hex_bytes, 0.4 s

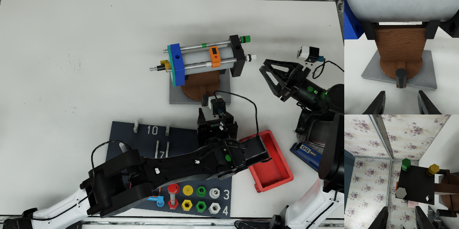R 247 808 423, -81 -7 58, -3 100 8, 35. L 111 916 345, -16 36 92, 99 0 17, 42. Camera 990, 1 94 34, 100 -1 0

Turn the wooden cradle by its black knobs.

8008008008008008009AA7CB7F68997FD8037F7867
